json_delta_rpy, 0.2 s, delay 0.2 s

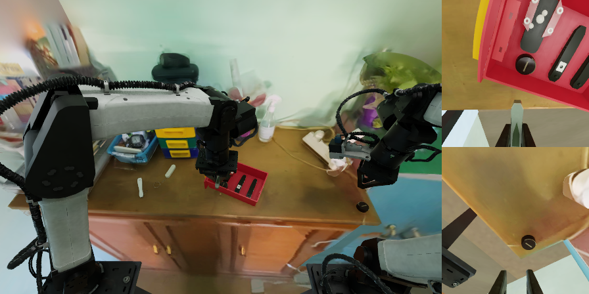R 207 -368 123, -1 0 -100, 79 -62 -1, 19. L 231 15 99, -2 0 -100, -11 -99 0, 10. Camera -79 -4 555, 69 2 -72, 1 -100 -1

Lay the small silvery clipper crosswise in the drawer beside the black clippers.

{"left": {"position": {"x": 3.7, "y": -3.5, "z": -18.1}, "rotation": {"roll": 0.2, "pitch": 0.0, "yaw": -1.3}, "grip": 0.07}}
